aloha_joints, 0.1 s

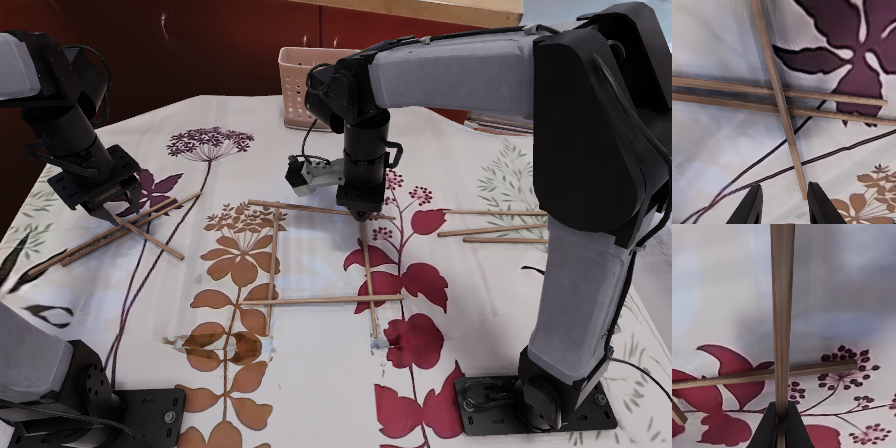R joints 36 112 85 -65 1 -43, 284 -68 59, -4 -3 -100, 98 -19 -3, 6. L joints 5 95 68 -63 1 -41, 282 305 77, -2 0 -100, 71 -71 -2, 32. Camera -80 -2 545, 58 -4 -82, -4 -100 2
[0.079, 1.652, 1.178, -1.106, 0.013, -0.707, 0.35, 0.630, 1.953, 1.483, -1.136, 0.013, -0.747, 0.07]

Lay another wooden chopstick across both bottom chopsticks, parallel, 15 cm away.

[0.044, 1.669, 1.090, -0.975, 0.008, -0.929, 0.35, 0.647, 2.014, 1.483, -1.036, 0.018, -0.900, 0.00]
